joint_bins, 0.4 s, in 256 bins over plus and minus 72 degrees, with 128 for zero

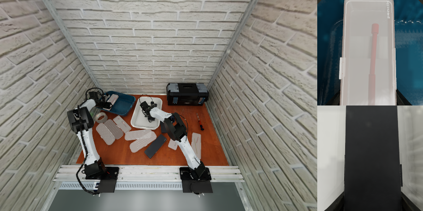R joints 40 140 112 -39 23 41, 470 2 19, 51 -6 -86, -11 -99 1, 69. L joints 20 142 115 -32 21 30, 575 452 29, 56 -17 -81, -27 -96 1, 68. Camera -47 -57 800, 63 0 -78, 0 -100 1

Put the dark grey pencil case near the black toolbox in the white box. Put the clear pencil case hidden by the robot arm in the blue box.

128 128 130 125 127 128 229 128 129 131 125 128 128 213
